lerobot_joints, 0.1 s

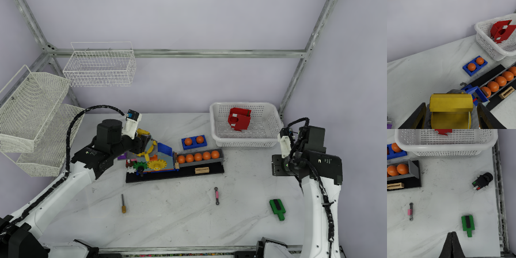R joints -15 65 80 -75 -8 -13, 248 -346 268, 51 0 -86, 0 -100 0, 0. L joints -21 77 65 -19 3 2, 391 143 258, 78 -36 -51, -42 -91 0, 61. Camera -120 -41 891, 65 -2 -76, -2 -100 1
{"right_j1.pos": -15.4, "right_j2.pos": 64.6, "right_j3.pos": 79.6, "right_j4.pos": -75.3, "right_j5.pos": -7.8, "right_j6.pos": -12.6, "right_grip.pos": 0, "left_j1.pos": -21.3, "left_j2.pos": 77.4, "left_j3.pos": 65.4, "left_j4.pos": -18.8, "left_j5.pos": 2.5, "left_j6.pos": 1.6, "left_grip.pos": 65}

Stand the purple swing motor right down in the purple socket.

{"right_j1.pos": -15.4, "right_j2.pos": 64.6, "right_j3.pos": 79.6, "right_j4.pos": -75.3, "right_j5.pos": -7.8, "right_j6.pos": -12.6, "right_grip.pos": 0, "left_j1.pos": -21.0, "left_j2.pos": 73.4, "left_j3.pos": 64.6, "left_j4.pos": -21.9, "left_j5.pos": 2.8, "left_j6.pos": 1.7, "left_grip.pos": 65}
